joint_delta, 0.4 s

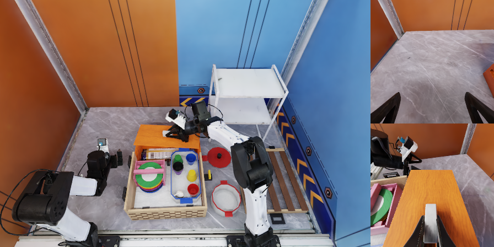R joints 24 118 91 -18 -54 -34, 415 25 182, 7 90 -43, 99 -11 -7, 16. L joints -3 92 21 45 -11 0, 383 320 82, 90 16 -41, 13 -99 -9, 97. Camera -140 -52 891, 65 0 -76, -1 -100 -1

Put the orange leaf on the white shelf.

R543324410577678689484
